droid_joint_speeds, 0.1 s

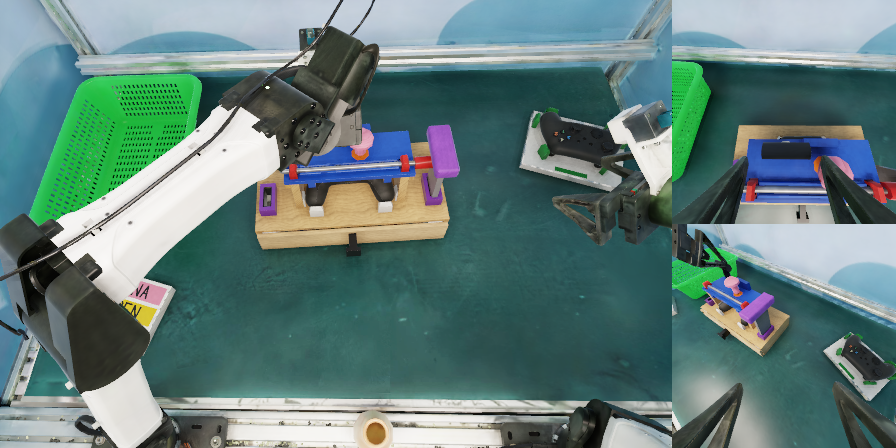R joints -20 67 61 -47 -44 -43, 306 -292 241, 64 51 -58, 62 -79 0, 91. L joints -39 110 105 -48 -29 -33, 435 63 227, 71 6 -70, 7 -100 -1, 73. Camera 2 6 708, 47 5 -88, 2 -100 -5

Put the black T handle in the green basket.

[0.00, 0.00, 0.00, 0.00, 0.00, 0.00, 0.00, 0.03, 0.05, -0.03, 0.08, 0.01, 0.02, 0.20]
